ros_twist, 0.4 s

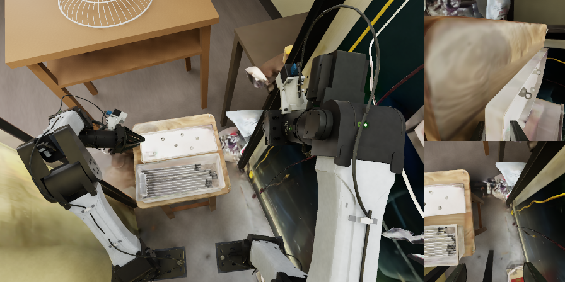R 273 -189 307, 49 2 -87, 2 -100 -1, 50. L 389 185 23, 12 -84 -53, 8 -53 84, 23. Camera 62 -5 732, 40 -8 -91, -9 -99 4

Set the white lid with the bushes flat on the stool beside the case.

right_twist: {linear: {x: 0.000, y: 0.000, z: 0.000}, angular: {x: 0.00, y: 0.00, z: 0.00}}
right_gripper: {position: 0.049}
left_twist: {linear: {x: 0.000, y: 0.029, z: 0.014}, angular: {x: 0.03, y: 0.00, z: 0.00}}
left_gripper: {position: 0.022}
